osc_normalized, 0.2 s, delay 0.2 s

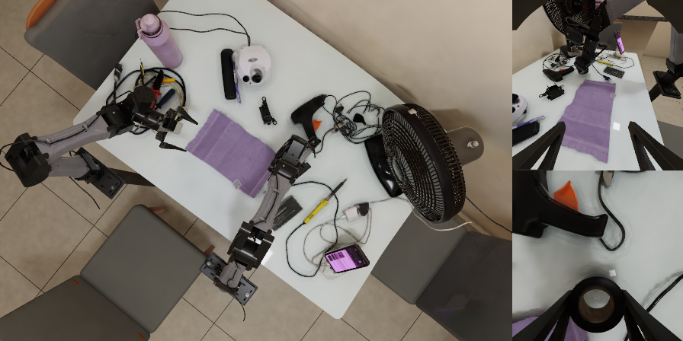R 491 -235 44, 38 -9 -92, -19 -98 1, 66. L 313 81 194, 24 -90 -37, -96 -27 2, 91. Camera 296 -205 1320, 6 4 -100, 62 -79 0

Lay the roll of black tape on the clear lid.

[0.001, 0.002, 0.006, 0.000, 0.000, 0.000, -0.33, 0.000, 0.000, 0.000, 0.000, 0.000, 0.000, -1.00]
